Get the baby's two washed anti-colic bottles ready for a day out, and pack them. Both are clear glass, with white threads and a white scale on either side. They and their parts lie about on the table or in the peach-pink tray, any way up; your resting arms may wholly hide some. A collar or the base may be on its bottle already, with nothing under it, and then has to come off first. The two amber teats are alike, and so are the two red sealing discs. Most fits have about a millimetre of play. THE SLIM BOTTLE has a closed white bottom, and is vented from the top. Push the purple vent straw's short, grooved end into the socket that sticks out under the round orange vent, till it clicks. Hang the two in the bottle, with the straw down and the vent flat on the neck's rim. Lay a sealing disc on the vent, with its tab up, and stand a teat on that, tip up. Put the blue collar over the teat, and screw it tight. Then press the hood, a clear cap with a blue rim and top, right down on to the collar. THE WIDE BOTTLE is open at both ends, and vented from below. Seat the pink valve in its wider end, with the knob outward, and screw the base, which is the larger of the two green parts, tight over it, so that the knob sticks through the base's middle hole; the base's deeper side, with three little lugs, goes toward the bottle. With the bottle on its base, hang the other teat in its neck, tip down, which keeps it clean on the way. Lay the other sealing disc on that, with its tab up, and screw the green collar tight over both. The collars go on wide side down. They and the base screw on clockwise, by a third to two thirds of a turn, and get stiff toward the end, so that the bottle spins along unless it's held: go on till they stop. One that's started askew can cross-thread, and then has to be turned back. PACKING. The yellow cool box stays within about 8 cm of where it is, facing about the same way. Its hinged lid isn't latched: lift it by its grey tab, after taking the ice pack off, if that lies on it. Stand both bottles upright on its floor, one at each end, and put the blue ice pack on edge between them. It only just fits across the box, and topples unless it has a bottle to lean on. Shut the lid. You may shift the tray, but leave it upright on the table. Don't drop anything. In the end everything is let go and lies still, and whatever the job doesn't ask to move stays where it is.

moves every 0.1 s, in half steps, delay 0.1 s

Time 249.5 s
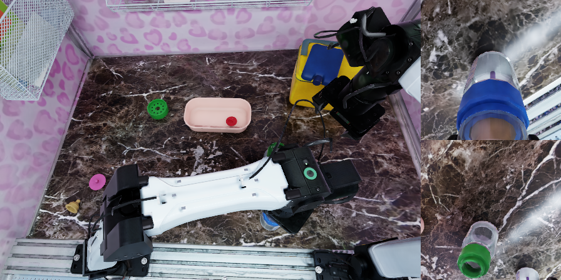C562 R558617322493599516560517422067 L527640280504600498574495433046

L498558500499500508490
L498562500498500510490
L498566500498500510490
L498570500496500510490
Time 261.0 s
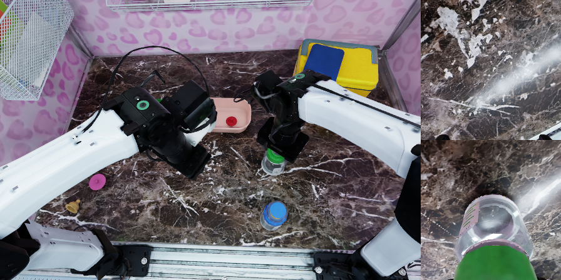C562 R533647318498600498577501437053 L479628307513599508580494440061

R500500500500500500460
hold
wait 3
L500498498508506491531
L501496494513514484531
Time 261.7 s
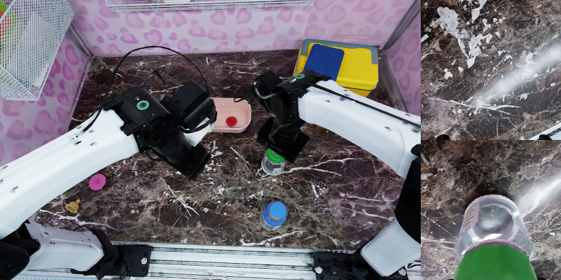C562 R533647318498600498577501437053 L479628307513599508579494440069

L501492492520520475515
L505480495526522466500
R493474495501500504490 L512474498531526460500
R485450492501498508490 L516476499533528459500
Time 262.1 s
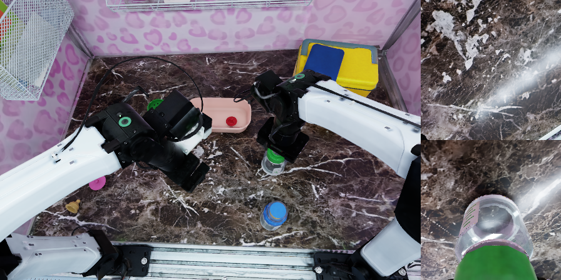C562 R533647318498600498577501437053 L476629304522597513574492433091

R467430480501496516490 L520476499531528460500
R450412472504494525490 L522476502530526462500
R449416465502496525490 L523476506526522466500
R444416460503496529490 L524476504525522468500
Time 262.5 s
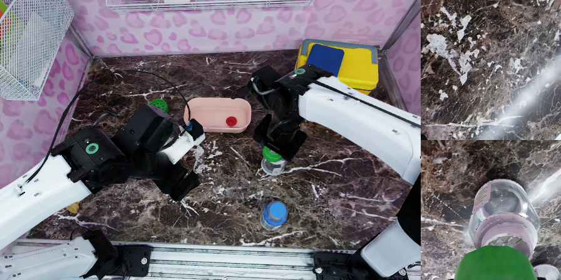C562 R529641316493600499579505438053 L475628302539590520564490424091

R438422458503496533490 L522476504525522470500
R431424452502494537490 L520476501525522468500
R445434463501496531490 L520476501521518473500
R443432466503496533490 L520474501521518473500
